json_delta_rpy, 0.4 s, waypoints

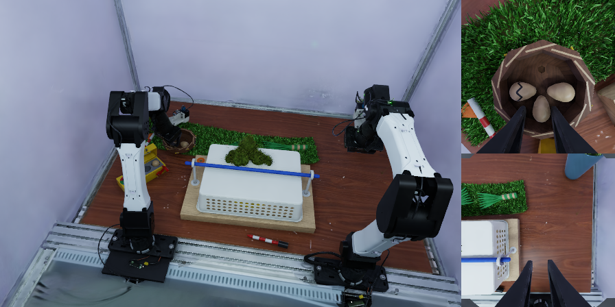R 292 -294 225, 43 0 -90, 0 -100 0, 26. L 422 329 45, 25 -15 -96, -52 -85 -1, 40. Camera -440 -13 882, 70 9 -71, 15 -99 1

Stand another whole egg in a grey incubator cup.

{"right": {"position": {"x": 0.1, "y": 0.0, "z": 0.1}, "rotation": {"roll": 0.0, "pitch": 0.0, "yaw": -0.1}}, "left": {"position": {"x": -5.9, "y": 0.0, "z": -8.1}, "rotation": {"roll": 0.0, "pitch": 1.0, "yaw": 0.5}, "grip": 0.44}}
